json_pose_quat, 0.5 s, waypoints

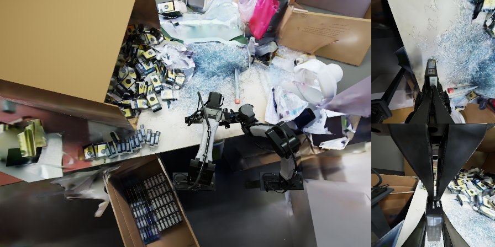R 306 150 134, -10 99 -4, 98 11 15, 22. L 300 165 174, 17 -1 -98, 98 10 17, 2. Camera -53 281 1437, 26 0 -97, -1 -100 0
{"right": {"position": [0.306, 0.150, 0.134], "rotation": [0.478, -0.440, -0.570, -0.503], "gripper": 0.022}, "left": {"position": [0.300, 0.165, 0.174], "rotation": [0.066, 0.670, 0.738, 0.057], "gripper": 0.002}}

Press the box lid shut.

{"right": {"position": [0.307, 0.150, 0.136], "rotation": [0.479, -0.435, -0.571, -0.505], "gripper": 0.020}, "left": {"position": [0.294, 0.196, 0.183], "rotation": [0.202, 0.670, 0.709, -0.080], "gripper": 0.043}}
